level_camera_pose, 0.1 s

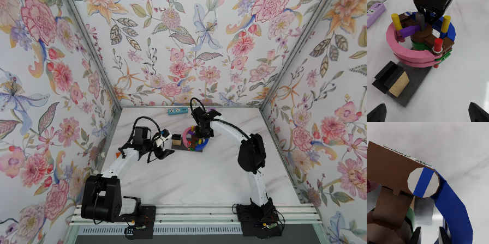R 123 789 526, 1 97 22, 100 -1 -1, 18. L -76 739 436, 77 53 36, 43 -1 -90, 86. Camera 892, 0 77 63, 100 0 0
R531697382501597522600499499018 L481685359577553536543499410086

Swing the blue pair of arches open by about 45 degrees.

R531696381501597523600499500020
